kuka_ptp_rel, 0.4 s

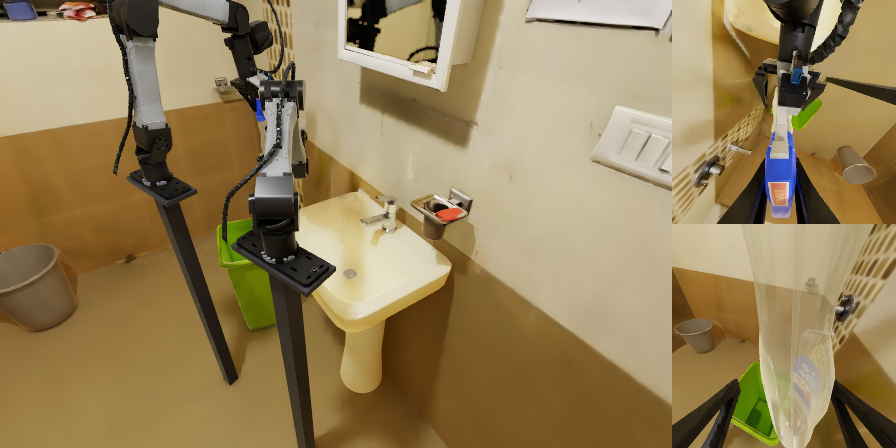R joints 40 153 73 66 -36 -16, 368 206 144, 23 95 -20, 97 -20 14, 92. L joints -1 100 82 -65 3 92, 349 218 309, 14 -5 -99, -99 5 -14, 25. Camera -319 -622 638, 63 50 -60, 62 -78 0

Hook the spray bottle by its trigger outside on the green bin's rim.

R: PTP_REL {A1 -2.37, A2 -3.40, A3 -8.00, A4 4.00, A5 -2.29, A6 -0.78}
R: GRIP(93.2)
L: PTP_REL {A1 4.21, A2 1.38, A3 1.39, A4 -0.38, A5 0.62, A6 3.97}
L: GRIP(0.0)
